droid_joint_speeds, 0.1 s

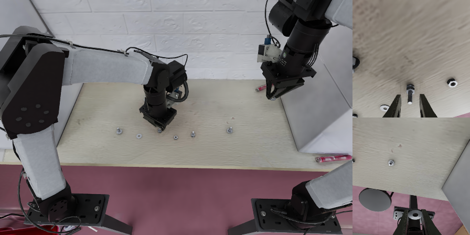R joints 13 92 90 -89 0 0, 262 -249 193, -1 -1 -100, 23 -97 0, 19. L joints -43 112 78 -57 0 -10, 260 71 33, -1 1 -100, -54 -84 0, 26. Camera -83 -5 556, 59 3 -81, 3 -100 -2

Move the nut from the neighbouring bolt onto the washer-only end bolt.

[0.00, 0.00, 0.00, 0.00, 0.00, 0.00, 0.85, 0.00, 0.04, -0.04, 0.01, 0.00, 0.00, 0.72]
